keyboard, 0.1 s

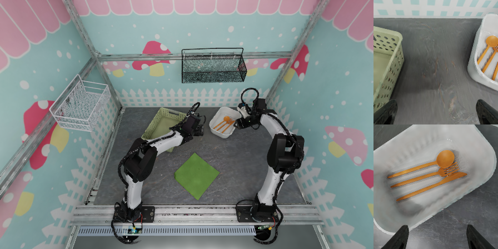R 338 770 611, -28 85 46, 91 7 42, 71. L 43 766 578, 22 65 73, 97 -14 -18, 94. Camera 884, 0 79 62, 100 0 0

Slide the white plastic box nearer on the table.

R> w2 k2 x1 L> d12 f4 w5 k1 e1
